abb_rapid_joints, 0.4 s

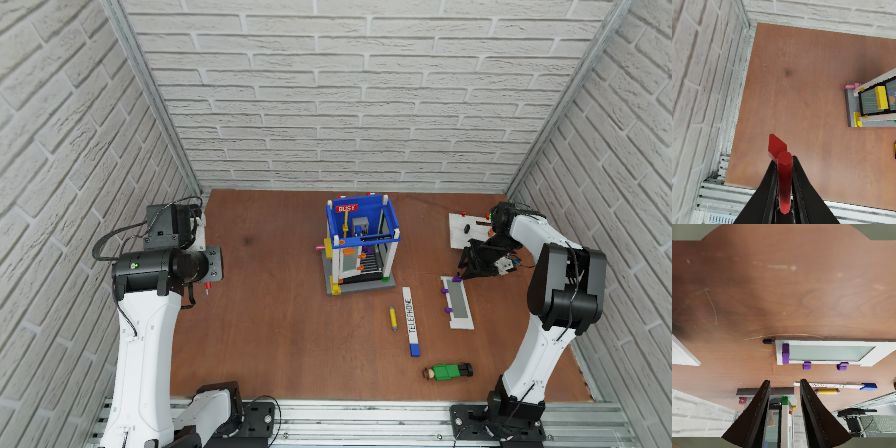R joints -9 115 85 -62 -20 81, 373 -306 64, 1 34 -94, -100 1 -1, 30. L joints 8 63 79 -73 0 0, 247 340 291, 55 8 -83, 14 -99 0, 11. Camera -121 68 897, 62 0 -78, 1 -100 1
T_ROB_R: MoveAbsJ [-8.6,115.4,85.3,-62.2,-19.9,80.5], vmax, fine, tool0;
T_ROB_R: g_MoveTo 29.9;
T_ROB_L: MoveAbsJ [8.1,63.1,78.8,-72.8,-0.4,-0.1], vmax, fine, tool0;
T_ROB_L: g_MoveTo 10.7;

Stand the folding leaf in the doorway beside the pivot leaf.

T_ROB_R: MoveAbsJ [-7.8,117.4,82.1,-57.0,-19.9,81.9], vmax, fine, tool0;
T_ROB_R: g_MoveTo 30.6;
T_ROB_L: g_MoveTo 0.0;
